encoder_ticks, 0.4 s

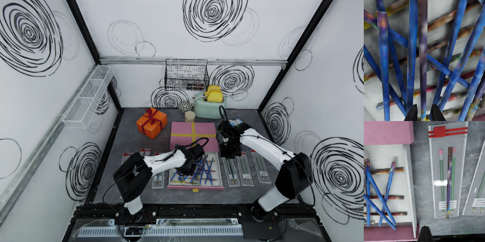R joints 29 94 77 -75 -1 30, 252 -169 129, -3 -1 -100, -4 -100 1, 0. L joints -54 98 64 -50 -4 -27, 206 56 59, 12 -6 -99, -42 -91 0, 15. Camera -117 97 884, 64 -2 -77, -1 -100 2
2376,3122,2925,1199,2038,2391,0,1429,3167,2779,1481,2004,1738,15

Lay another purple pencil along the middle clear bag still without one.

2375,3105,2912,1202,2036,2383,0,1431,3160,2764,1499,2004,1749,16
